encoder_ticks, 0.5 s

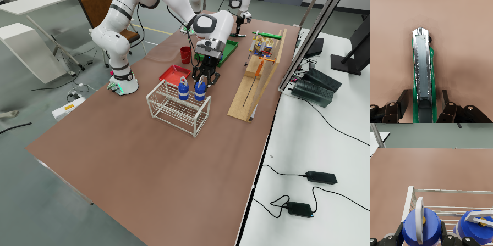R joints 82 49 -79 -112 3 118 94, 578 -530 237, 1 -72 -69, -100 -2 0, 56. L joints 23 14 -9 -146 5 159 -8, 437 641 14, 0 0 -100, 31 -95 0, 53. Camera 814 -1087 757, -30 51 -80, 87 50 -1
2979,2605,1150,773,2078,3391,3113,56,2310,2209,1942,388,2105,3862,1963,53

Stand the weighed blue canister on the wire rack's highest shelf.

2960,2616,1158,787,2083,3379,3124,17,2310,2209,1942,388,2105,3862,1963,52
